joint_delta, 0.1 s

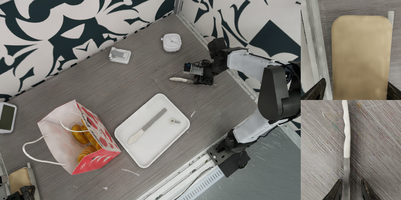R joints -22 103 60 -39 -19 -69, 326 -379 22, 23 25 -94, 74 -67 0, 31. L joints 39 105 64 -35 14 43, 313 510 32, 34 -3 -94, -10 -100 0, 88. Camera 157 0 756, 27 -17 -95, -55 -83 0

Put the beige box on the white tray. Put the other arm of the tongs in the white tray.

R506499486511503510491 L496504491508500491491
